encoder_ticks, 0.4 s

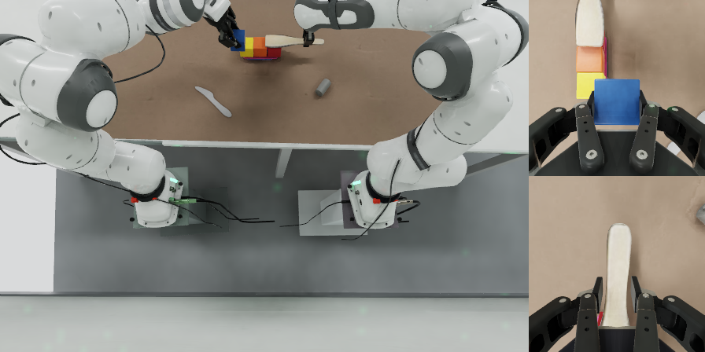R joints -8 12 37 -119 -9 127 124, 504 -141 92, -1 -2 -100, -100 -2 1, 35. L joints -14 -6 -16 -132 -35 134 86, 457 100 154, 0 -43 -90, -100 0 0, 51. Camera -216 12 1028, 22 -1 -97, 1 -100 1
1958,2180,2464,695,1941,3497,3455,35,1887,1978,1864,546,1647,3572,3032,51

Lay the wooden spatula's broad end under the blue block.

1963,2205,2463,696,1929,3526,3465,0,1887,1978,1864,546,1647,3572,3032,10
